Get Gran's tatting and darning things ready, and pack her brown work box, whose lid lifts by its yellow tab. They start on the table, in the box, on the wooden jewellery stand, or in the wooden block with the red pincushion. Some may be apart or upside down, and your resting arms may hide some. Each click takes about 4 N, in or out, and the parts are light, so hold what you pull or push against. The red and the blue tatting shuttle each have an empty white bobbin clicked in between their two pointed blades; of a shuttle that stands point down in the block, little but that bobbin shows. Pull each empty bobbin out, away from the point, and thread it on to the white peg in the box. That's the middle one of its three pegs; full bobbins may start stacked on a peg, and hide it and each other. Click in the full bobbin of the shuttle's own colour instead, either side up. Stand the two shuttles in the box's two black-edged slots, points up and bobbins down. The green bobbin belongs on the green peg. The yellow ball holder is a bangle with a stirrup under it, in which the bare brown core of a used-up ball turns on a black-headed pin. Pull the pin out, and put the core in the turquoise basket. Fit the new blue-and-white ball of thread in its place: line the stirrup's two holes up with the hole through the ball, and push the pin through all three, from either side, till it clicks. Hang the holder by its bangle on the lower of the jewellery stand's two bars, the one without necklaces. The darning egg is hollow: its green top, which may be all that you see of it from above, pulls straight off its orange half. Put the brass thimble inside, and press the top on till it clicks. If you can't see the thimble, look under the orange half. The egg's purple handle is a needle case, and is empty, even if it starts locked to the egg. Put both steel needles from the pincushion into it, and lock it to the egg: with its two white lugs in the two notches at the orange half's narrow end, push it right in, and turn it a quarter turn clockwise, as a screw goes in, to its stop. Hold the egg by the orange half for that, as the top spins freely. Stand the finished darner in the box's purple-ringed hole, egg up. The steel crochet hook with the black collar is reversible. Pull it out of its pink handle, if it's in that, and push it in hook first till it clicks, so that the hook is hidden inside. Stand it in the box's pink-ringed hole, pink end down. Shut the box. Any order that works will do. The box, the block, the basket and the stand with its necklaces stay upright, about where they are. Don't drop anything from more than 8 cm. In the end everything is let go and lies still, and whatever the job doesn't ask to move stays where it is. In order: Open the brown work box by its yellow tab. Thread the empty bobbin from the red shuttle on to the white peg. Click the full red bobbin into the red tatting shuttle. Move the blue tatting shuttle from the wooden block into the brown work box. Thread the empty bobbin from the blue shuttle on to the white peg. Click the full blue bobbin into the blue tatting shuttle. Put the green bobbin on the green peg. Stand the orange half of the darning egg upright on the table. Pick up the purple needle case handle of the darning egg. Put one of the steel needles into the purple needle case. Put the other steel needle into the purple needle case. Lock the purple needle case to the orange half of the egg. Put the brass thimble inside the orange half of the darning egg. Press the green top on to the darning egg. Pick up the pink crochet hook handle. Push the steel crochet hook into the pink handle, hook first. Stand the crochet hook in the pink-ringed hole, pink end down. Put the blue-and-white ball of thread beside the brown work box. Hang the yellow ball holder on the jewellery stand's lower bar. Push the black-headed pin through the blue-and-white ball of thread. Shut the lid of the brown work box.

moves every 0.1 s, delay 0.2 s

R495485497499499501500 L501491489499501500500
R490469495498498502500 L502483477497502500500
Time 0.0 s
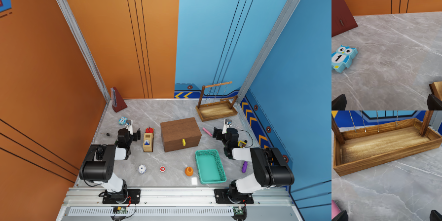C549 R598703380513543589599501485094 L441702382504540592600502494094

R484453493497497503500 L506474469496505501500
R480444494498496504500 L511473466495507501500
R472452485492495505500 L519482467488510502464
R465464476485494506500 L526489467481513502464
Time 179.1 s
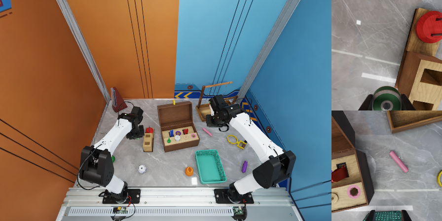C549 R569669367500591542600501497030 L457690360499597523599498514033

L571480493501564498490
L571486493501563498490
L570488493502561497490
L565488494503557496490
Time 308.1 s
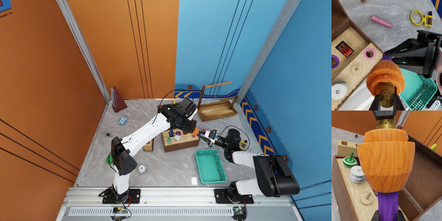C549 R550681360412511546539460583020 L537660353554582522576465445015

L502507501499500502514
L502507501499499502512
L502507501
L500506502
L499505503
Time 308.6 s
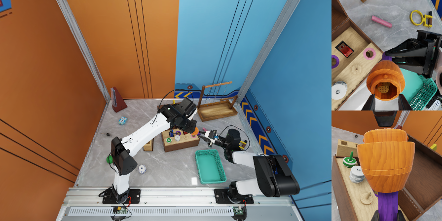C549 R550681360412511546539460583020 L537660353554582522576465445028

L490497500498497502500
L481489498497495502500
L465494494495485504500
L450497493493476505500
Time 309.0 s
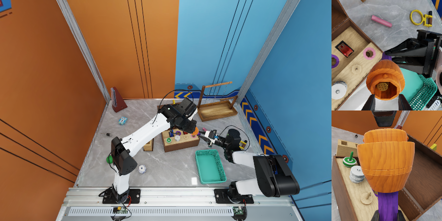C549 R550681360412511546539460583020 L537660353553582521576465446028

L433505491490465507500
L424514492488457508500
L418523493487451510500
L414528492487447511500
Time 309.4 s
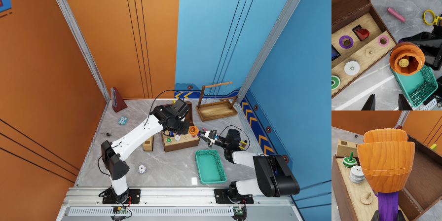C549 R550681360412511546539460583020 L523659350546585526586464465028

L413529492488445511540
L411529491489445511540
L411530490490445511540
L411531488491446511520
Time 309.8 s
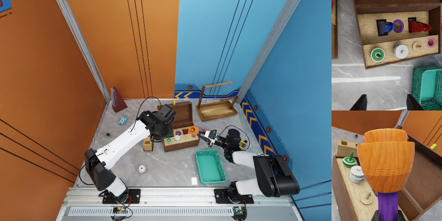C549 R550681360412511546539460583020 L502666347527591531595469507046

L412533486492447512511
L413534485492448512500
L414535484493449512500
L416535484493451513500
